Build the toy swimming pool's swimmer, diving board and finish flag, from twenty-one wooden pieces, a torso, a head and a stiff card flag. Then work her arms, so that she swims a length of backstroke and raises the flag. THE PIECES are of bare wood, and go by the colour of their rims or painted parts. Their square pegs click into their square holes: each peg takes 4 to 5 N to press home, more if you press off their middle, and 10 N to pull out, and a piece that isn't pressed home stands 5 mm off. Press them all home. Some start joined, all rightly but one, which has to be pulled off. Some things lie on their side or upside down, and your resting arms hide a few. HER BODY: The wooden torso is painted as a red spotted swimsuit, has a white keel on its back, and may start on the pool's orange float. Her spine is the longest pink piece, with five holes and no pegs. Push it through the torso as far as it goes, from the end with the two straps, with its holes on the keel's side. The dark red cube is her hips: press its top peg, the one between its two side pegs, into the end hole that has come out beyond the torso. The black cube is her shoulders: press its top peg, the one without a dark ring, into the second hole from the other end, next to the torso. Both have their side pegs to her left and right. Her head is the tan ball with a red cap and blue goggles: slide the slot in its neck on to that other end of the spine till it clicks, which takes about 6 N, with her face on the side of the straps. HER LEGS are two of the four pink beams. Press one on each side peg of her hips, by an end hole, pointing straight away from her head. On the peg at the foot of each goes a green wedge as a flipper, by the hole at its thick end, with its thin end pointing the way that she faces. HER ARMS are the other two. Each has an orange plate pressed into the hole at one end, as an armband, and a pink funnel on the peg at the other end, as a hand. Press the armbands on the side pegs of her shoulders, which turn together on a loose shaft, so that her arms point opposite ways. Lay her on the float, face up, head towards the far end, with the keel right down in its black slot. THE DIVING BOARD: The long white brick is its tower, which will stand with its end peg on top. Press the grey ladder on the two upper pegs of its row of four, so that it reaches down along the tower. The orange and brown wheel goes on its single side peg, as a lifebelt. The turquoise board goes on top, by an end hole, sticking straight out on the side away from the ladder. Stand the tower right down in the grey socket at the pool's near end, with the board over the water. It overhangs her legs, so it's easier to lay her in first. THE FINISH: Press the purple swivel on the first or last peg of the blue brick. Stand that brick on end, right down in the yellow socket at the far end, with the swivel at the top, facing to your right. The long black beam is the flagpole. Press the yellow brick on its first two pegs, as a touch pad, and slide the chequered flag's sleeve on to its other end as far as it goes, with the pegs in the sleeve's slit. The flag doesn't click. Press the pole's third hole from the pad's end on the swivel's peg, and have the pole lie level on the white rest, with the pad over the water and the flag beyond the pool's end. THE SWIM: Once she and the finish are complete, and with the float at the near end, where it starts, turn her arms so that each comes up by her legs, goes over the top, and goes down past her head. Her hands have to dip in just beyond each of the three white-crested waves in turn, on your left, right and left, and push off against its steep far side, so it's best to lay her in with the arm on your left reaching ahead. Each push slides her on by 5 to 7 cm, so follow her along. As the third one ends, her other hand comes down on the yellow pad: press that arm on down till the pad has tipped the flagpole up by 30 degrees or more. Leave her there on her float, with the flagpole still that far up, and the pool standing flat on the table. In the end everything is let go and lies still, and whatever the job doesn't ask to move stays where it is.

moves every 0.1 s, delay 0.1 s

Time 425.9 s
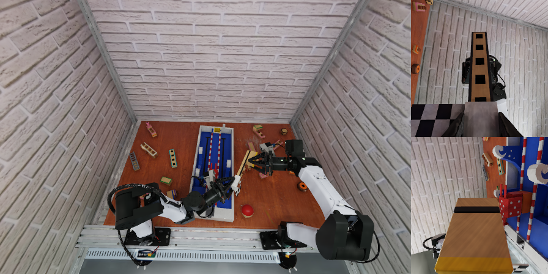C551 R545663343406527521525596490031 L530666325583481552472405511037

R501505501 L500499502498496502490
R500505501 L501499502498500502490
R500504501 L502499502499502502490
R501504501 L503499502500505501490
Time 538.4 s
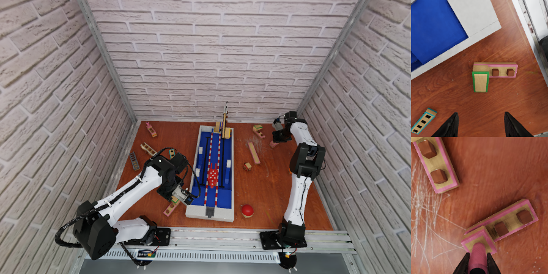C551 R609713411492595530599504514017 L461694318499600503445502417051

R498533468483501499490
R498534467482501499490
R497537465481501499490
R498539464480501499490
R497542462479501499490
R497544460478501499490
R497545459478501499490
R496546458477501500490
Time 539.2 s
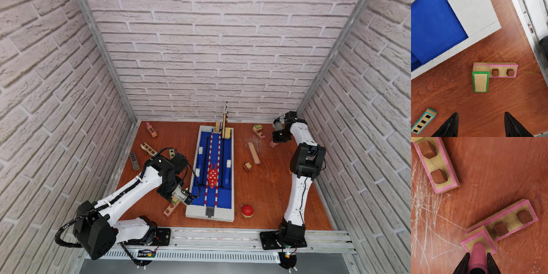C551 R609713411492595531599503514017 L461694318499600503445502417051

R496548458477501500490
R496547458476501500490
R496547458476501500490
R496547458477501500490
R496547458477501500490
R496547458477501500490
R496547458476501500490
R496547458476501500490
R496547458476501500490
R497538472477501498490
R497528486478500497490
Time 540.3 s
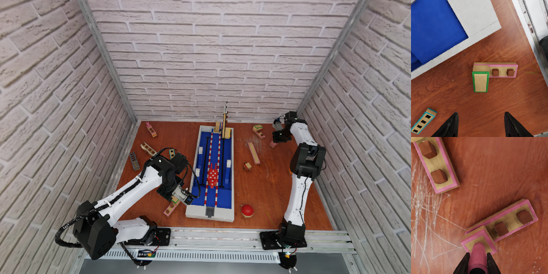C551 R609713411492595530599504514017 L461694318499600503445502417051

R497534482477500497490
R496537474479500498490
R497541468480501499490
R497543468481501499490
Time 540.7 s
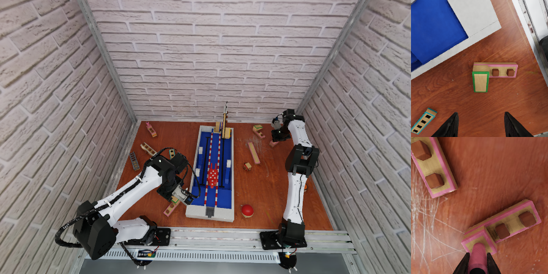C551 R609714413493597524599503514017 L461694318499600503445502417051

R497545467480501499490
R497545467480501499490
R497545467480501499490
R497545468478501498490
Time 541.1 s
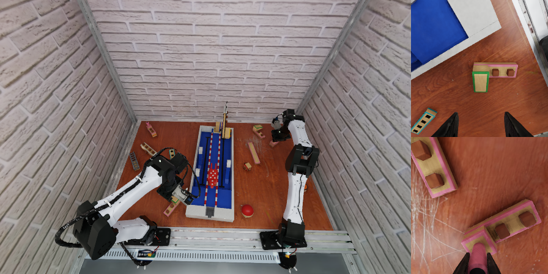C551 R609714413493597524599503514017 L461694318499600503445502417051

R497545468476500496490
R497544469476500498490
R497544468477501501490
R498545467480501503490
